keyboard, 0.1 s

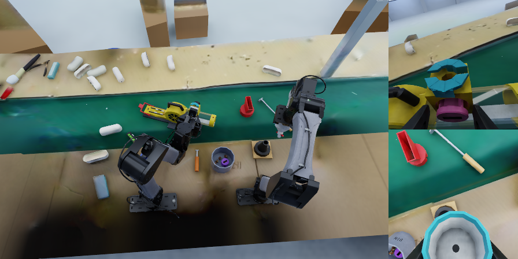R 344 750 450, 12 93 35, 96 -1 -29, 56. L -25 873 553, 24 24 94, 94 18 -28, 49. Camera 982, -2 88 48, 100 2 0

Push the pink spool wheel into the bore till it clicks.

R> x42 L> a2 s6
